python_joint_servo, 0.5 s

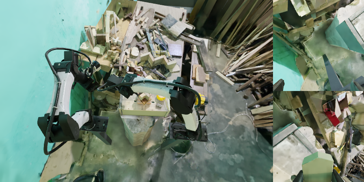R joints 71 118 95 -57 31 10, 222 78 235, 54 -2 -84, 72 -52 47, 37. L joints 12 58 55 -72 18 47, 199 291 300, 31 -24 -92, -60 -80 0, 90. Camera -199 13 1020, 45 3 -89, 9 -100 2
right.servo_j([1.238, 2.056, 1.655, -1.000, 0.549, 0.172])
right.gripper.move(0.037)
left.servo_j([0.207, 1.017, 0.967, -1.252, 0.310, 0.815])
left.gripper.move(0.090)

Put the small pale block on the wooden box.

right.servo_j([1.299, 2.138, 1.591, -0.949, 0.593, 0.267])
right.gripper.move(0.032)
left.servo_j([0.243, 1.053, 1.002, -1.274, 0.348, 0.899])
left.gripper.move(0.091)
